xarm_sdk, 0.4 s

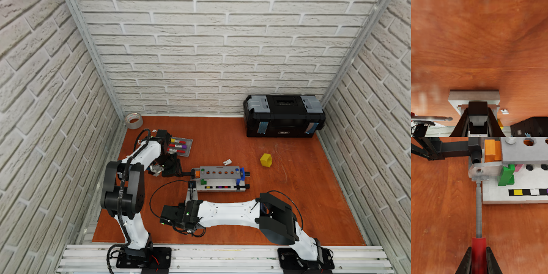R 190 128 62, 64 1 -77, 2 -100 0, 16. L 327 195 71, 0 -41 -91, 100 2 0, 19. Camera -118 80 895, 62 0 -78, 0 -100 1
right.set_servo_cartesian([189.8, 127.8, 62.3, 180.0, -39.8, 0.9])
right.set_gripper_position(141)
left.set_servo_cartesian([327.0, 195.2, 70.7, -179.7, 24.5, 91.2])
left.set_gripper_position(175)

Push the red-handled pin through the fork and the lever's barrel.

right.set_servo_cartesian([189.7, 127.5, 62.4, 180.0, -39.8, 0.9])
right.set_gripper_position(0)
left.set_servo_cartesian([327.1, 193.1, 65.0, -179.2, 25.0, 91.5])
left.set_gripper_position(0)
